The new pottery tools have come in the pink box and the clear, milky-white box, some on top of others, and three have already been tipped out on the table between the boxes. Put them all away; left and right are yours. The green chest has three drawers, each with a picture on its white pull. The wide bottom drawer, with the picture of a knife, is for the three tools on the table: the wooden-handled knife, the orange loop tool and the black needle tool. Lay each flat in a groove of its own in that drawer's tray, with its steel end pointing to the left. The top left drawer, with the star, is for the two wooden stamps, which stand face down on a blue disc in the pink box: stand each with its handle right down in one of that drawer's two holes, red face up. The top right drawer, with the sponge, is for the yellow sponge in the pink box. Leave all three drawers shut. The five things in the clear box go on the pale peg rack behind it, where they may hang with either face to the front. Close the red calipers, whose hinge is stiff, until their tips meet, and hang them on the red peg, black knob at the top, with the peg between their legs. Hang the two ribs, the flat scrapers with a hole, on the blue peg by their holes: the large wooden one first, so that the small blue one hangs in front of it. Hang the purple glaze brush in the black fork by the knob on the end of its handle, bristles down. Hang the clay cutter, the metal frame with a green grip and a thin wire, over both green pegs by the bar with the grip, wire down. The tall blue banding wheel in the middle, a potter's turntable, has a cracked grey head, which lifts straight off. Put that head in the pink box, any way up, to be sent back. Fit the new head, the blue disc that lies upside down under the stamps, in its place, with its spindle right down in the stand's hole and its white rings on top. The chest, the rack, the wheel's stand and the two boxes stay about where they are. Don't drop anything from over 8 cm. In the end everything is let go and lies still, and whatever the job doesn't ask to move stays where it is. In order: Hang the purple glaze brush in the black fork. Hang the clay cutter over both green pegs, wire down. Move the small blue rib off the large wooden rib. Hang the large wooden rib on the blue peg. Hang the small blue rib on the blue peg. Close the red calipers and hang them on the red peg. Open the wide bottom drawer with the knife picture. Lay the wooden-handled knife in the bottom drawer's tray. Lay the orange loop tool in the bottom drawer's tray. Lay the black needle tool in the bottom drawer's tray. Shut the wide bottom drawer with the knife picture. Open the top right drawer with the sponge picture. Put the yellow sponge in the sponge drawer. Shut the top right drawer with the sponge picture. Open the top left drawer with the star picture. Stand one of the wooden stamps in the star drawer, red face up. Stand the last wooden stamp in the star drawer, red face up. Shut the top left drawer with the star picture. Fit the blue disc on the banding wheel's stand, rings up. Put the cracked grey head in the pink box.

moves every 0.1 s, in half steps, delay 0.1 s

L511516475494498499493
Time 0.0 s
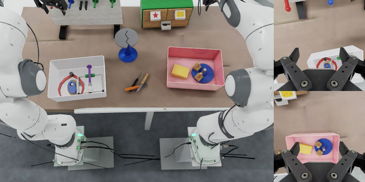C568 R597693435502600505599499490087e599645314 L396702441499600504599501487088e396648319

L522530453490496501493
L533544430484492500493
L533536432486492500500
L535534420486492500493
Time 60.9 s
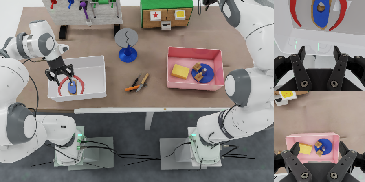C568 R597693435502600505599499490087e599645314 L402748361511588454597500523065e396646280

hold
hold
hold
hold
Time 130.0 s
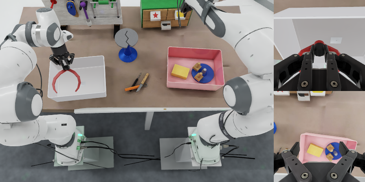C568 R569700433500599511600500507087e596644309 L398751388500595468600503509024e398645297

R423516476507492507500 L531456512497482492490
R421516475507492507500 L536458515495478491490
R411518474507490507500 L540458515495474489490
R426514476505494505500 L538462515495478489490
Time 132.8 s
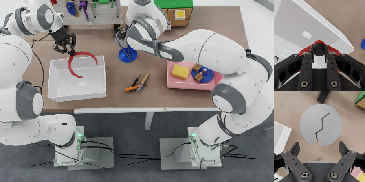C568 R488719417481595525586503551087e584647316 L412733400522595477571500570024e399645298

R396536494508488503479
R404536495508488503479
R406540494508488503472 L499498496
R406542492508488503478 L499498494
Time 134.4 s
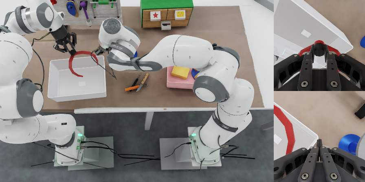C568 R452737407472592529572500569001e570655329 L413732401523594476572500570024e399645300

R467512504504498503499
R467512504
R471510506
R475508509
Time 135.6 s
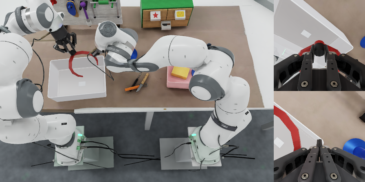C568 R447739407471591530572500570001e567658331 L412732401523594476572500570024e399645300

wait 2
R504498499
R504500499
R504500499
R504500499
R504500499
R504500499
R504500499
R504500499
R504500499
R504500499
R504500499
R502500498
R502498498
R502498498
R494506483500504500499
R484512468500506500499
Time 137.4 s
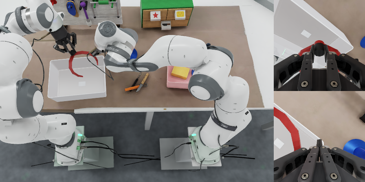C568 R446739408471591530572500570001e566658331 L412733401523594476572500570024e399645300

R474512456500506500499
R466510453
R463504459
R462502467
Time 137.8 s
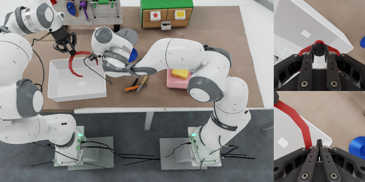C568 R443741401472591531573500568001e565658330 L412733401523594476572500570024e399645300

R460500468
R456500468
R462500479
R462500483
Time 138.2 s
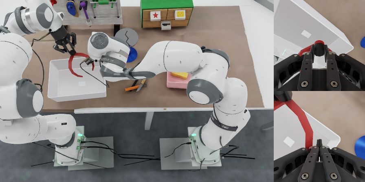C568 R439741396472590532573499568001e564658328 L412733401523594476572500570024e399645300

R463502489
R467504494
R465504493
R465504493
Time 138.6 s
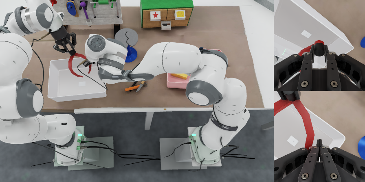C568 R437740393472590532573499568001e562659328 L412733401523594476572500570024e399645300

R465504493
R465504493
R465504493
R463502493
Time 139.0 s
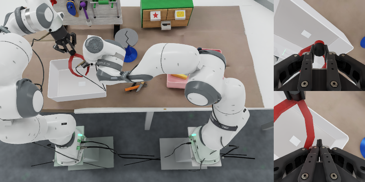C568 R435740391472591532573499568001e561659327 L412733401523594476572500570024e399645300

R468502496
R472502500
R472502500
R472502500
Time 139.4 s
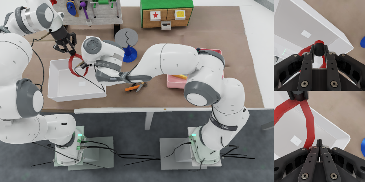C568 R434740391473591532574499568001e560660328 L412733401523594476572500569024e399645300

R472502500
R472502500
R472502500
R472500500
R474496499
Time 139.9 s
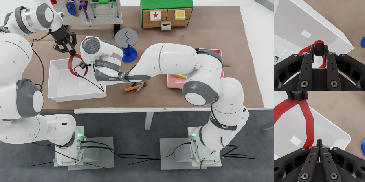C568 R433742391474591531574498567001e560661328 L412733401523594476572500569024e399645300

R476492497
R478492497
R478490497
R500482516499500506499 L488492513
R522472535 L473486525502500500490
R542464552 L459480537
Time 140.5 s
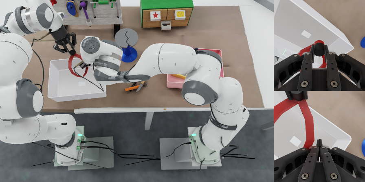C568 R433742392474591531574498567001e559661329 L412732401523594477572500569024e398645300

R544468548 L457484535
R565464541500500502499 L448482542506504503490
R581460527498500502499 L443482547511508506490
R595458517498500502499 L439478552515510508490
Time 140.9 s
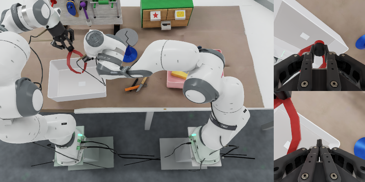C568 R437739400473590533576498565001e562660330 L410729405524595481571497570024e398645300

R611458502498502502499 L436476556521510511490
R620460490500506502499 L436474556524512513490
R626464478500508502499 L436472554526512514490
R602472475 L447480537521512511490
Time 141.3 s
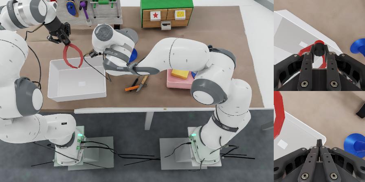C568 R448734403474590534578499562001e568655326 L405725414520598491573491568024e398645300

R606474474502506502499 L445476533521510511490
R608474474502506502499 L443472533522512513490
R618472475502508502499 L438468538528512514490
R604476479502508502499 L446476527521510513490
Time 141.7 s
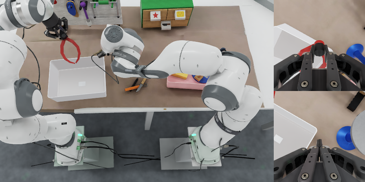C568 R459731401476590536581498559001e576650319 L402721420516599503576486564024e398645299

R608472480502508502499 L444476525522510513490
R612472478501508504499 L442478527524510515490
R620472477501510504499 L439476532528512516490
R603476481502508502499 L445484519521510513490
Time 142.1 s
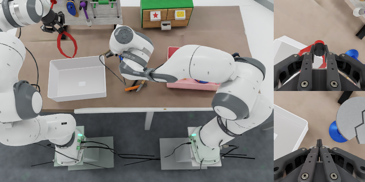C568 R471728399477590538584498554001e582646311 L398716427513598515578481559024e398645297

R606474480504508503499 L445484519520510515490
R608474478504508503499 L443482523522510515490
R618472477503510504499 L440478530526510518490
R601476481501506504499 L445484519520510515490
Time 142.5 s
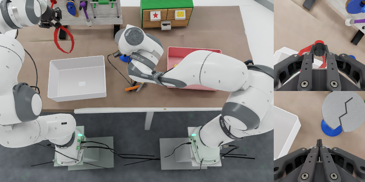C568 R482725397479589540587498549001e589644302 L394711433510596527581476554024e398645295

R607476484503508504499 L443482521522510515490
R611476484504508503499 L442478525524510515490
R615478487504510503499 L440476530528510518490
R622478494504512503499 L439474536530510518490
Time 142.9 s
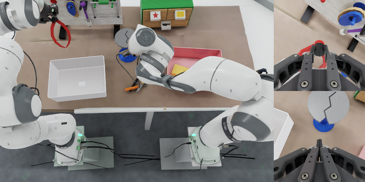C568 R493722396481589542590498544001e595643294 L390707439507592539583473548024e398645294

R627480499504512503499 L438474540534512521490
R617484499504510503499 L441480533530510518490
R614490509504512503514 L447486537530512518490
R613494517504512503507 L454492544532512518490
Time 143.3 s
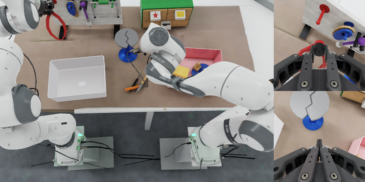C568 R507720398484588545592498538001e600644287 L385702447503584554587471540024e398645293

R599498517502510502507 L462496541528512516490
R595502531503512504510 L473510551528512514490
R590504540503512504515 L479520564531512512490
R581506541505510505515 L481526566529512512490
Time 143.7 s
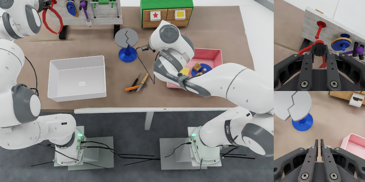C568 R520720404487588547595498530020e602644283 L382699454500572570591471530024e397645295

R578510551506510503518 L482530548517508510490
R575514560506510501515 L482526530507506507490
R570518568506510501515 L482514516501504506490
R564524579506510501518 L481506508
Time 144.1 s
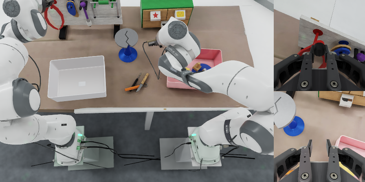C568 R528721410489587548597500524037e602644284 L382702459500567574592471526024e396645299

R559530588504510501515 L481504506
R556532594504510499515 L481504506
R540524576504508499507 L483504506
R538520580504508501515 L489504507
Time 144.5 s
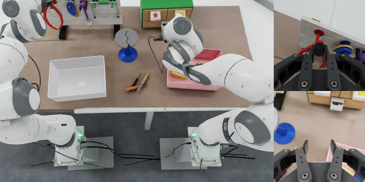C568 R536725421491586550598499518053e599644289 L380702459500567575593472525024e396645299

R540518582504510501515 L497504508
R547520591504514501515 L501504508
R540516576504512501500 L501502508
R538522578504512503515 L501500506
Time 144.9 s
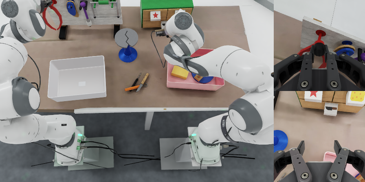C568 R541729431494586551599499514068e596643297 L380702460500567574593473524024e396645300

R536528581504510503515 L499498504
R539530584504512503515
R537540590504510503507
R532550591504510503505
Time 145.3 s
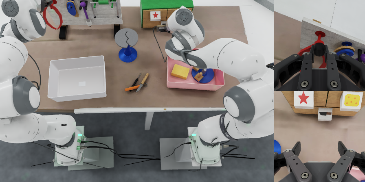C568 R545734442496585552600499509083e594644308 L380702461500567575593473524024e396645301

R526548578504508503505
R521556573504506503500
R515562571504504503500
R514554560
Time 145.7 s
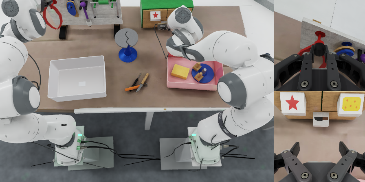C568 R547741451497585553600499506087e593646318 L380702461500567575593473524024e396645301

R512560560
R511558558
R509554554
R508538543
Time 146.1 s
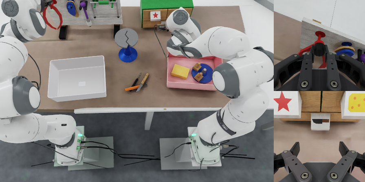C568 R547751458498585553600499506087e591649327 L380702461500567575593473524024e396645301

R509530538
R510524534
R510520532
R508518529
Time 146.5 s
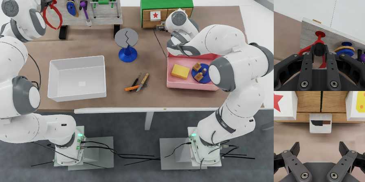C568 R547758462498585553600499506087e590652334 L380702461500567575593473524024e396645301

R508516527
R507514525
R507512523
R507510521
